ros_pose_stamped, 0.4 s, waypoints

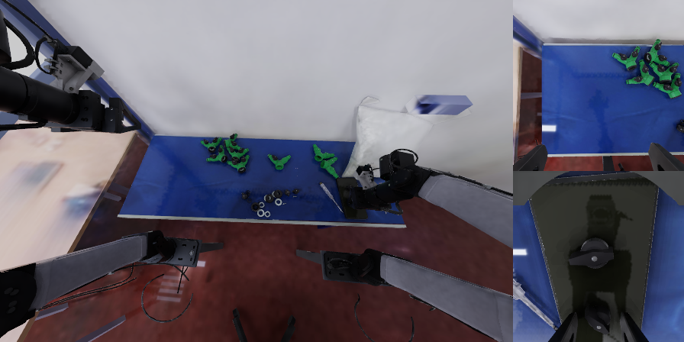R 207 -345 25, 5 0 -100, 1 -100 0, 42. L 273 358 313, 46 1 -89, 3 -100 1, 92. Camera 49 4 562, 44 5 -90, 8 -100 -2
right_pose: {position: {x: 0.2065, y: -0.3445, z: 0.0249}, orientation: {x: -1.000, y: -0.003, z: -0.024, w: 0.001}}
right_gripper: {position: 0.0422}
left_pose: {position: {x: 0.2726, y: 0.3581, z: 0.3127}, orientation: {x: 0.971, y: 0.016, z: 0.237, w: 0.001}}
left_gripper: {position: 0.0920}

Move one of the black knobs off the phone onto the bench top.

right_pose: {position: {x: 0.2070, y: -0.3443, z: 0.0245}, orientation: {x: -1.000, y: 0.003, z: -0.025, w: 0.001}}
right_gripper: {position: 0.0377}
